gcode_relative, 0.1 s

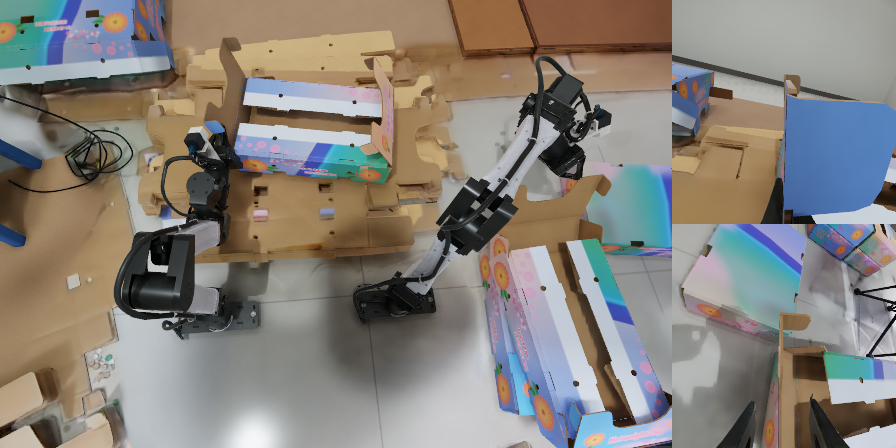R 222 -615 279, -31 -72 -62, -87 -6 50, 36. L 406 178 245, 98 -11 15, -14 -96 25, 3. Camera -151 -29 1017, 36 -6 -93, -8 -100 3

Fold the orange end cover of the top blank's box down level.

T1 G91 G1 X0.0 Y0.0 Z0.0 A0.0 B0.0 C0.0 S35.1
T2 G91 G1 X0.0 Y0.0 Z0.0 A0.0 B0.0 C0.0 S0.0
